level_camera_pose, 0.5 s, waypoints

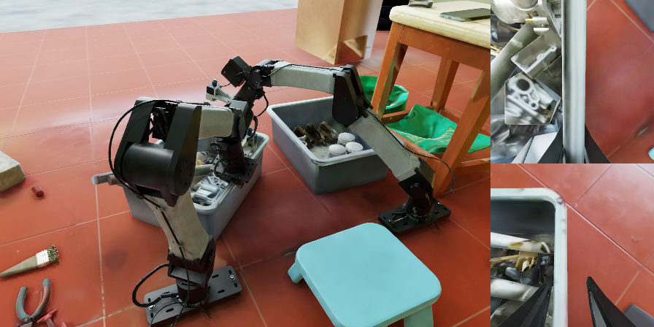R -68 519 946, -50 83 25, 44 0 90, 51. L -21 547 671, 10 95 31, 90 5 -43, 16. Camera 647, 0 58 81, 100 0 0
R483630486450583525544500590051 L495637418510595531590505457016

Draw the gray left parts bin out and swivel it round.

R479632487448582524550507586014 L497632418517592536582507443000
